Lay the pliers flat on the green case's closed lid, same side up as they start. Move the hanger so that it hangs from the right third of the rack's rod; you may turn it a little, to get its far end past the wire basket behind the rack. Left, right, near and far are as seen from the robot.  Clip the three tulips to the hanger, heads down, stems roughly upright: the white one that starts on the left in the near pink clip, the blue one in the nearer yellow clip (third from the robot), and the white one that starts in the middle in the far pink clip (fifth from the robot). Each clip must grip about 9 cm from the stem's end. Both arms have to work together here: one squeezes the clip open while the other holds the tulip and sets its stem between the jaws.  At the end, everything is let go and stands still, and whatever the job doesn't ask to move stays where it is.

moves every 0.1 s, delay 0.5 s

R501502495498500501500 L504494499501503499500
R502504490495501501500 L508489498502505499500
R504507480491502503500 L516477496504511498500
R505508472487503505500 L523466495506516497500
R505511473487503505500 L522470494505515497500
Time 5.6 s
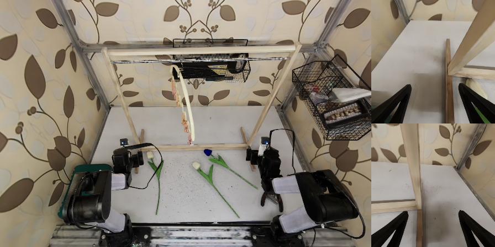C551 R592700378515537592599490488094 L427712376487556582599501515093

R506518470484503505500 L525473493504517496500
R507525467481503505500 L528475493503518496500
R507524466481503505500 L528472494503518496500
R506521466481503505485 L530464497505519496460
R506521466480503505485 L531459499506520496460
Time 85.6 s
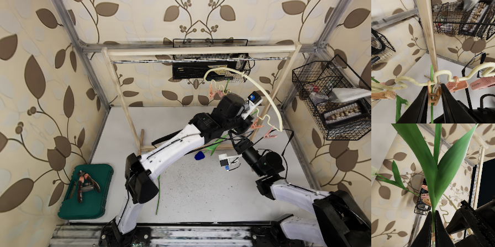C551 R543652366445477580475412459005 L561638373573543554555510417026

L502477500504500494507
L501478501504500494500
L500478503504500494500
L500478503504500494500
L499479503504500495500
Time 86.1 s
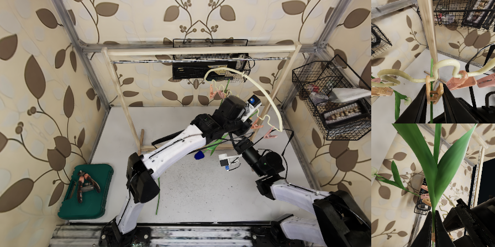C551 R543652366445477580475412458005 L561642373570547553555511417029

L498482502504499496500
L497486502503499497500
L495494502
L494497502
L494498501
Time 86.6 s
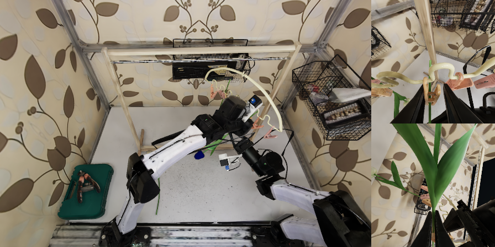C551 R543651366445477581475412458005 L562641373572545553555510417035

L494500502
L495501502
L496502501
L498503500
L499504500
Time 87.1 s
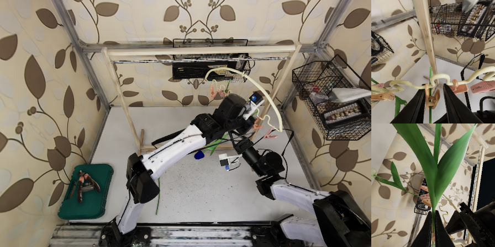C551 R544651366445477581475412458005 L563637373574541553554510417035

L500505501
L500505502
L500505502
L501505501
L501505501
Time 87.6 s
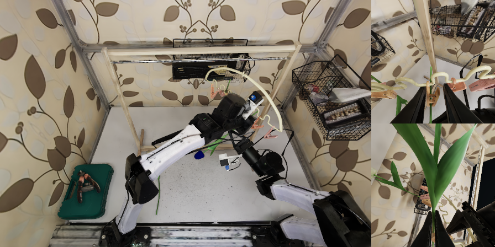C551 R543651366445477580475412458005 L562636372574540553554510417035

L501504501
L501503501
L501503501
L501503500
L501503501
L501503500
L501503500
L501503500
L501502501
L501503501
L501502500
L501502500
L501502501
L501502501
L499501499
L497500498
L492498494
L487495491
L480487486
L474472482502500497500
R501501501 L474466480502500496500
R502501502 L477467482502500496500
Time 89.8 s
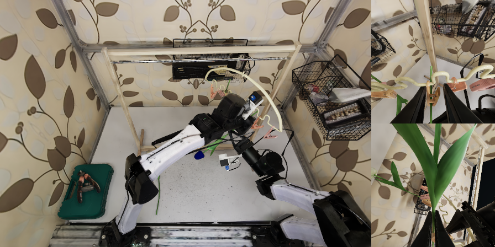C551 R543652366445477580475413458005 L562637372574541554555511417035

R506503506500501500508 L484477487501500497500
R511504511500502500508 L489489492
R516506516500502500506 L493496495
R522502519502502501500 L494497496
R523497519504502502506 L494495496
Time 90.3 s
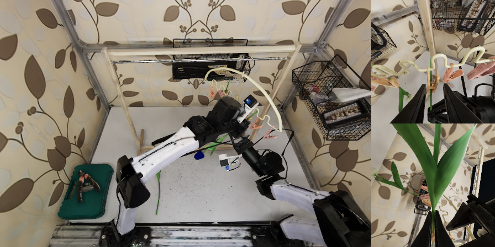C551 R543652366445477580475413458005 L556636369572543554555511417035

R522496519504501502505 L495494496
R521495517504501502508 L495493496
R522489516507501503506 L496491496
R521489514507501503508 L497492497
R520488514507501502506 L499496499
